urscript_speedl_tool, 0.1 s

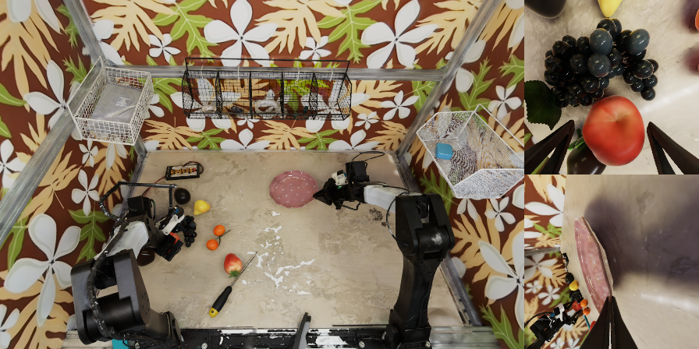R 215 835 573, -66 67 35, 59 74 -32, 3. L -305 838 385, 5 95 29, 84 12 -53, 96. Camera 885, 1 78 63, 100 -1 0

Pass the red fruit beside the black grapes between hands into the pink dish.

speedl(in_tool([-0.058, -0.042, 0.057, 0.12, -0.55, -0.43]), a=5) # right
rq_move(255) # right
speedl(in_tool([0.000, 0.000, 0.000, 0.00, 0.00, 0.00]), a=5) # left
rq_move(0) # left
